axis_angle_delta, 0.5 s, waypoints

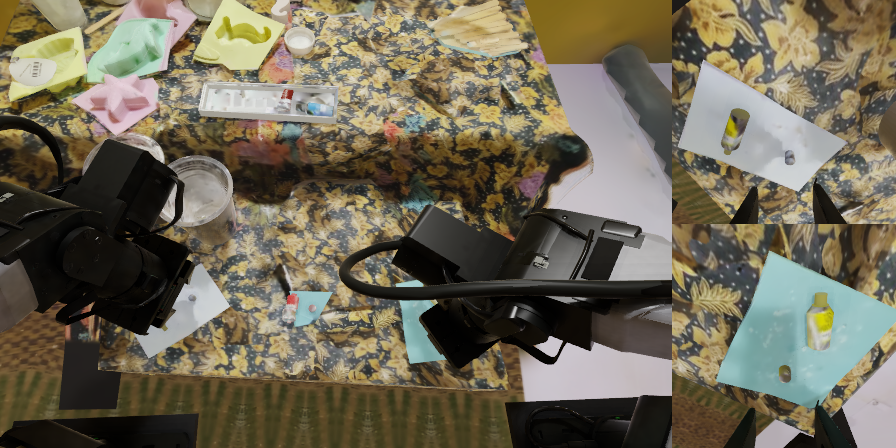R 139 -118 54, -2 -1 -100, 52 -86 0, 36. L 195 230 56, 6 -4 -100, 91 -40 8, 33. Camera 71 40 562, 39 -3 -92, -3 -100 2

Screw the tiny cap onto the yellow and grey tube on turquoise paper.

right position: -0.5 -0.2 -3.6; rotation: -0.27 -0.91 0.31 0.1; gripper: 3.5
left position: 0.2 -1.2 -3.4; rotation: 0.57 -0.37 0.73 0.2; gripper: 3.3
